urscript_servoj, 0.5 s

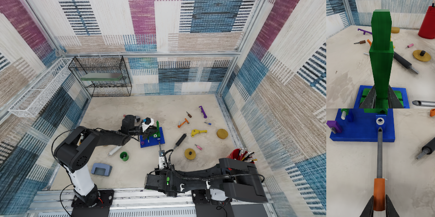R joints 82 85 38 -26 44 67, 149 -59 51, 70 11 -70, 16 -99 1, 16. L joints -29 110 49 37 46 19, 342 -21 99, 20 -94 -29, -98 -21 1, 16. Camera -45 -60 794, 62 -1 -78, -3 -100 -1
servoj([1.4372, 1.4908, 0.6581, -0.4594, 0.7683, 1.1673]) # right
rq_move(212) # right
servoj([-0.4983, 1.9139, 0.8542, 0.6432, 0.8086, 0.3277]) # left
rq_move(209) # left

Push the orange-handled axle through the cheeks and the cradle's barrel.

rq_move(255) # right
servoj([-0.4953, 1.9478, 0.8155, 0.7313, 0.8029, 0.3196]) # left
rq_move(255) # left
